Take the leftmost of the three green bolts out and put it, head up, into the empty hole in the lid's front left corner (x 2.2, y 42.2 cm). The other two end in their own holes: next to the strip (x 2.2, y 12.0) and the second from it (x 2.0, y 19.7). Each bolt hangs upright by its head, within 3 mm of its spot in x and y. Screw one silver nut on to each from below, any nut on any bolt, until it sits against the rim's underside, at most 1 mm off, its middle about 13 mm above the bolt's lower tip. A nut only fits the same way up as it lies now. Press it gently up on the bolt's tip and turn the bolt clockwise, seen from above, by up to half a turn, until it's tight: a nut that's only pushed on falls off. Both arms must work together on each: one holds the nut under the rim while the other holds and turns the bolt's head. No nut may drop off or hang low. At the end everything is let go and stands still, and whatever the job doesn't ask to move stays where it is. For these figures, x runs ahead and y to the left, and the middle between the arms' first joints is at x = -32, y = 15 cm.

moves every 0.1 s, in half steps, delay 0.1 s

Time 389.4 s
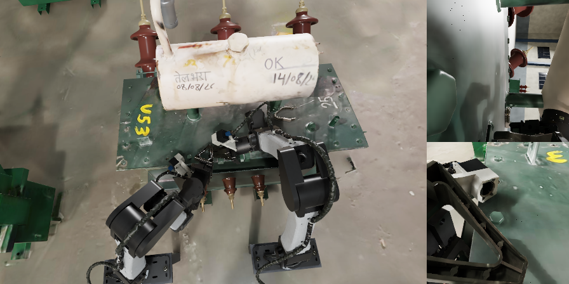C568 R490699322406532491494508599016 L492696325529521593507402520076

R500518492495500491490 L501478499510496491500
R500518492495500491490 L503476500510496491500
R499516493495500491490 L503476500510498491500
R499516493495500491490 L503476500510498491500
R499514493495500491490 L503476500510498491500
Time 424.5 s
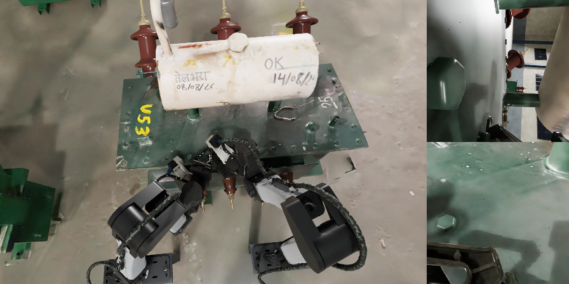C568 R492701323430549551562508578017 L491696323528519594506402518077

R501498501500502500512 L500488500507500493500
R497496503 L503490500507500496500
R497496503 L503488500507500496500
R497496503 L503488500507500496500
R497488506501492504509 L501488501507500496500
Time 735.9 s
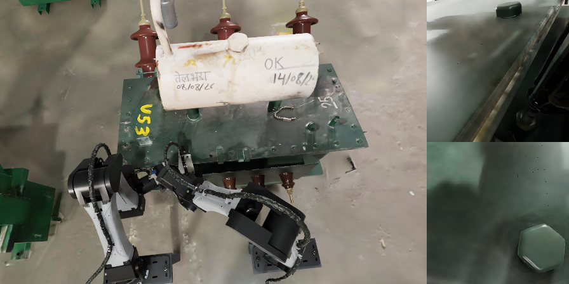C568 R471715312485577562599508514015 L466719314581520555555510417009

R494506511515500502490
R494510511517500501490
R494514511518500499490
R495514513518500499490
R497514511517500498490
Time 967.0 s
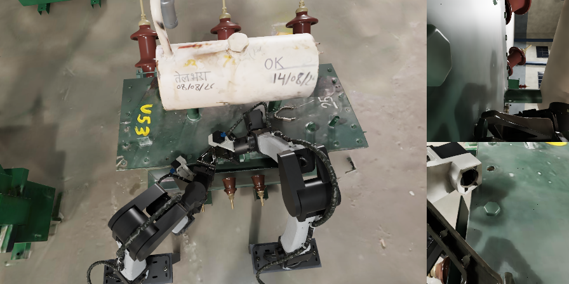C568 R491701323409542495498507600015 L494696322529520594508402518077

R502518490492500494490 L500474503510498491500
R502518490492500494490 L500474503509498492500
R502516490492500494490 L500474503509498492500
R502518490492500494490 L500474503509498492500
R505524487490506498490 L500474503509498492500
R506532486489510499490 L501474504509498492500
R508536488487514501490 L501474504509498492500
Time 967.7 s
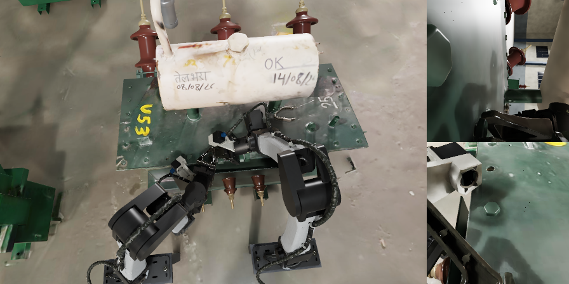C568 R491701323409540496498507600015 L494696322529520594508402518077

R509540486485516495490 L501472504509498492500
R511544485482518492490 L501472504509498492500
R511546485478520493490 L501474504509498492500
R511544485475518493490 L501474504509498492500
R512540486473504495490 L501474504509500492500
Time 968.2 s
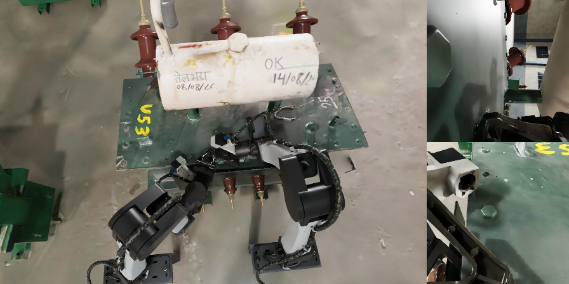C568 R491701323407536502504502600015 L494696322528520594508402518077

R513536485472490493490 L501472504509500492500
R512536484472488493490 L501472504509500492500
R511532482478492493490 L500472503509498492500
R511528479482498492490 L501472504509498492500
R511526482483502491490 L501472504509498492500
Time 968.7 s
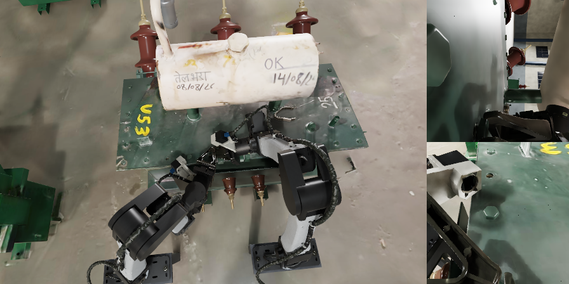C568 R491701323407536496499507600015 L494696322529520594508402518077

R509524483483502491490 L501472504509498492500
R509524483483502491490 L500470506509498492500
R511524482483502491490 L501472504509498492500
R511524485483502491490 L501472504509498492500
R509524483483502491490 L501470504509498492500
R511524485483502491490 L501470504509498492500
R511524485483502491490 L501470504509498492500
R509526483483502491490 L501470504509498492500
R511526482483502491490 L500470503509498492500
R511526485483502491490 L499470501509498492500
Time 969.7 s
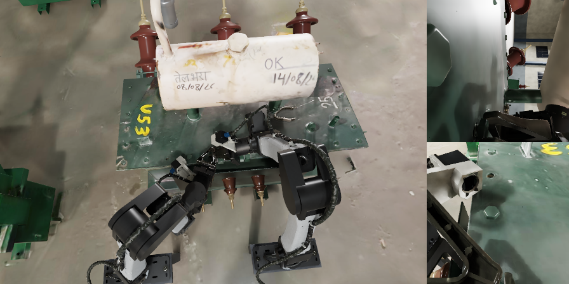C568 R491701323407535496498507600015 L494696322529520594508402518077

R509526483483502491490 L499470501509500492500
R509526483481502491490 L500470500509500492500
R509526483482502492490 L500470500509500492500
R509526483483502491490 L499470501509498492500
R511526485483502491490 L499470501509498492500
R511526485483502491490 L499470501509500492500
R511526485483504491490 L500470500509500492500
R509526483483504491490 L500470500509500492500
R509526483483504491490 L499470501509498492500
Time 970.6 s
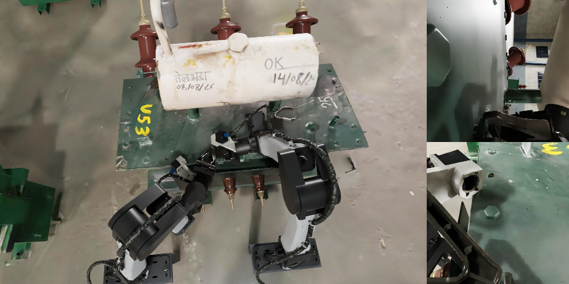C568 R491701323407535495498507600015 L494696322529520594508402518077

R511526485483504491490 L499470501509498492500
R512526484483504491490 L499470501509500492500
R509526483483504491490 L500470500509500492500
R508524488486504488490 L500470500509500492500
R505520493489506485490 L499470501509498492500
R503518497494506484490 L499468501509498492500
R503512503498508483490 L499468501509500492500
R503512503497518481490 L500468500509500492500
R501510504497530481490 L500468500509500492500
R503510506495544480490 L499470501509498492500
R504510507487556480490 L499470501509498492500
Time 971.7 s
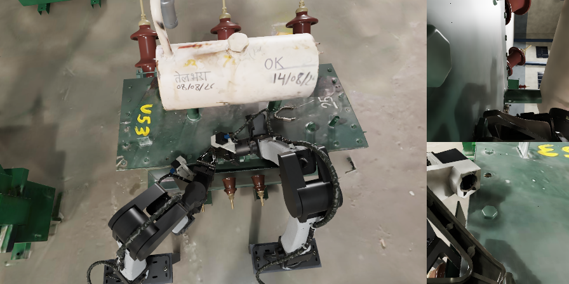C568 R491701323406535501501501600016 L494696322528520594508402518077

R504514504474566480483 L500470500509500492500
R505514509475566488485 L500470500509500492500
R505514509478564493485 L500470500509500492500
R507512507479564495485 L499470501509500492500
R507510507480564496490 L499470501509498492500
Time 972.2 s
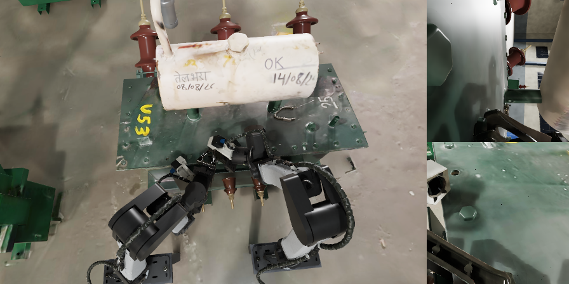C568 R491701324414542530533500594015 L494696322528520594508402518077

R507510507480564496490 L499470501509500492500
R508510506482548498490 L499470501509500492500
R507510505486532499490 L501470501510500493500
R506510503487520498490 L503470500510502499500
R506512500487516498490 L503470500511502501500
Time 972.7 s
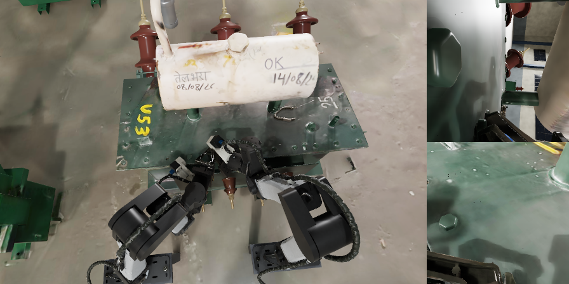C568 R492701324424544548555504583015 L493695322528520594504402519077

R500500500500500500490 L503472500511502501500
L503472500511502501500
L503472500511502501500
L503474500511502501500
L503474500511502501500
L503474500511502501500
L503476500511502501500
L503476500511502501500
L503476500511502501500
L501476499511502501500
L501478499511502501500
L501478499511502501500
R501508499496500498490 L501478499511502501500
R502514496492502497490 L501478499511502501500
R503522494487502495490 L501480499511502501500
R505528490485502495490 L501480499511502501500
R505532490482500492490 L501480499511502501500
R506536489479500492490 L501482499511502501500
R506536489479502492490 L500482500511502501500
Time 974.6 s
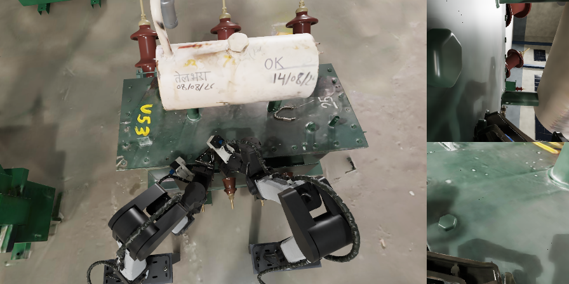C568 R492701324424544548555504583015 L493695322528520594504402519077

R506534489479504492490 L500480500511502501500
R506534489480504493490 L501480499511502501500
R506534489480504493490 L501480499511502501500
R506534489480504493490 L501480499511502501500
R506532489480504493490 L501482499511502501500
R506532489480504493490 L501482499511502501500
R506532489480506493490 L500482500511502501500
R506532489480506493490 L500480500511502501500
R506532489480506493490 L501480499511502501500
R506532489480506493490 L501480499511502501500
R506532489480506493490 L501480499511502501500
R506530489480506493490 L500480500511502501500
R506530489480506493490 L500480500511502501500
R506530489480506493490 L499480499511502501500
R506530489480506493490 L497480497511502501500
R506530489480506493490 L497480497511502501500
R506530489480506493490 L497480497511502501500
R506528489480506493490 L497480497511502501500
R506528489479506495490 L497480497511502501500
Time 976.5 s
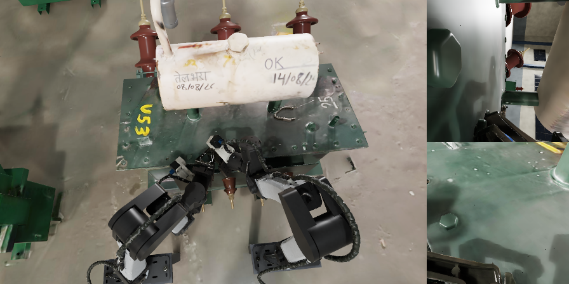C568 R492701324424545547554504584015 L493695322528520594504402519077

R506528489480506493490 L497480497513502499500
R506528489479506495490 L497480497511500498500
R506530489479506495490 L499478499510500496500
R506530489479506495490 L499478499510500496500
R506530489479506495490 L497478500510500496500
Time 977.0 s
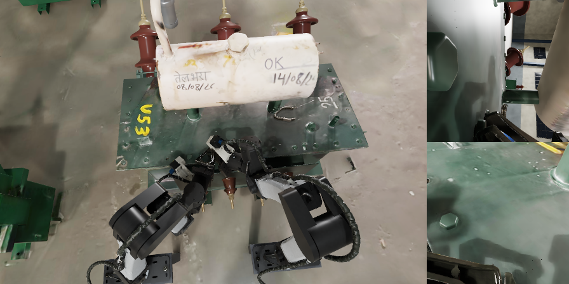C568 R492701324424545547554503584015 L493695322529519594506402518077

R506530489479506495490 L497478500509498495500
R506530489479506495490 L499476499509498495500
R506532489479506495490 L499476499509498495500
R506532489479506495490 L497476500509498495500
R506532489479506495490 L497476500509500495500
R506532489479506495490 L497476503509500495500
R506532489479506495490 L498476504509500495500
R506532489479506495490 L500474503509500495500
R506532489479506495490 L500474503509498495500
R506532489479506495490 L500474503509498495500
R506532489479506495490 L500474503509500495500
R506534489479506495490 L500474503509500495500
R506534489479506495490 L500474503509500495500
R506532489479506495490 L500472503509498495500
R506532489479506495490 L500472503509500495500
R506532489479506495490 L500472503509500495500
R506534489479506495490 L500470503509500495500
R506534489479506495490 L500470503509498495500
R506534489479506495490 L500470503509498495500
R506534489479506495490 L501470504509498495500
R506532489479506495490 L501468504509500495500
R506534489479506495490 L501468504509500495500
R506534489479506495490 L501468504509500495500
R504518496489504497490 L501468504509498495500
R501500501500500500490 L501466504509498495500
R501500501500500500515 L501466504509498495500
R503500500499502499515 L501466504507500493500
R501502499497502500513 L501468504507500493500
R495500494 L501468504508498490500
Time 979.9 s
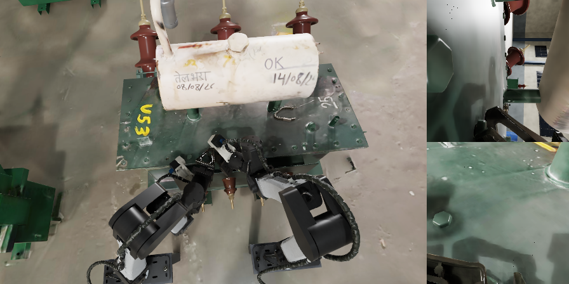C568 R493701325425545548555503583028 L493695322529519594508402517077

R493500493 L501468504508498490500
R495500494 L501468504508498490500
R498494491493482501509 L501468504506498489500
R502490490489466499509 L501468504506498489500
R496490487489452502513 L501468504506498489500
R491490481493444504509 L501468504506498486500
R490488477497442508505 L500468506504496483500
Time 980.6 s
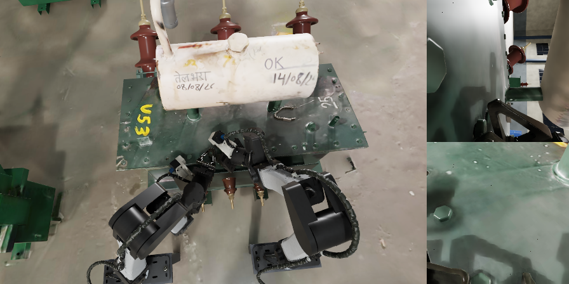C568 R494702326421549537545507589043 L493695322530519594512402516077

R489486473500442508500 L500468506504496480500
R491490473501442510500 L500468506504496480500
R491492473499442511500 L500468506504496480500
R493492471499444511500 L500468506504496480500
R497490470498444510500 L500468506502496479500
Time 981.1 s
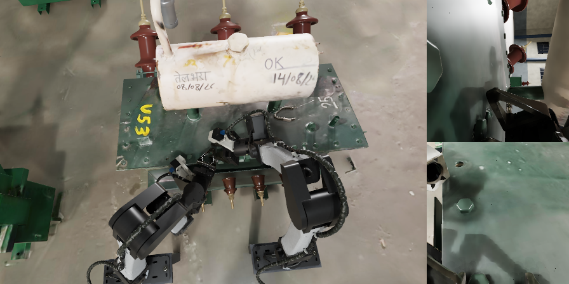C568 R492702326412547509514508599045 L494695322530519594514402515077

R501492469498460507494 L500468506502494479500
R506496471497476506494 L500468506502494479500
R508496473498488504500 L500468506502494479500
R506496483498494504500 L498468507502494479500
R503496492499496501460 L495468507502494479500
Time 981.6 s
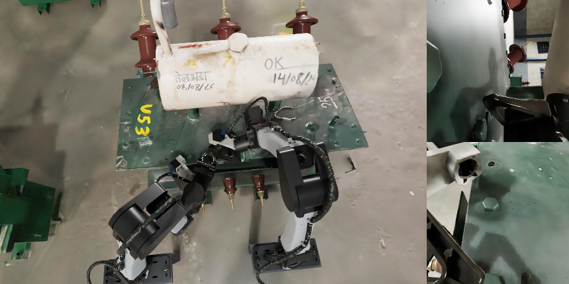C568 R492701323411544492494508600040 L494695322530519594514402515077

R503496494499498501460 L495470507502494479500
R501496499499500501482 L498470507502494479500
R501496499499500501483 L500470506504494478500
R501496499499500501483 L500470506504496478500
R503496500497516500490 L497470506504494478500
R503496500497530500490 L497470506504494478500
